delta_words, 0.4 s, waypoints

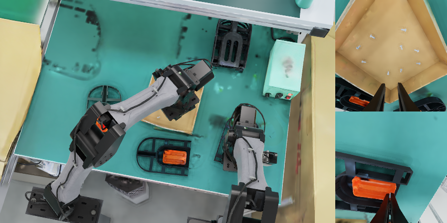R 181 1236 234, -1 100 -2, -10 -2 -99, 3. L 29 1209 378, 3 100 2, 83 -3 56, 24. Camera 1262, 0 96 30, 100 0 0

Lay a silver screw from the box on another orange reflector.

R right 4 up 5 tipaway 1 ccw 1 close 3 L left 5 down 10 near 7 tipnear 2 ccw 1 tipleft 2 close 1
